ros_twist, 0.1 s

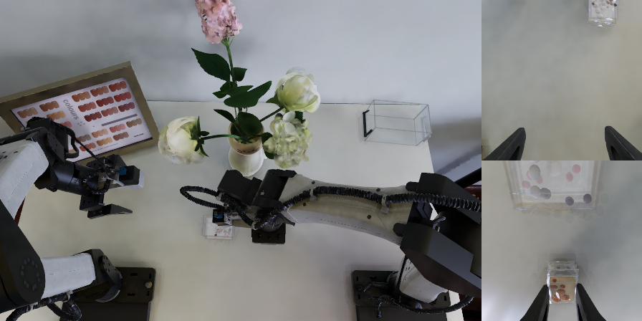R 127 -29 29, -1 -1 -100, 100 -2 -1, 26. L 188 279 71, 2 -56 -83, -100 -4 1, 79. Camera -19 27 791, 37 1 -93, 1 -100 0

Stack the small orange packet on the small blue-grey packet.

right_twist: {linear: {x: 0.003, y: 0.018, z: 0.002}, angular: {x: 0.04, y: -0.07, z: 0.00}}
right_gripper: {position: 0.016}
left_twist: {linear: {x: 0.000, y: 0.000, z: 0.000}, angular: {x: 0.00, y: 0.00, z: 0.00}}
left_gripper: {position: 0.080}
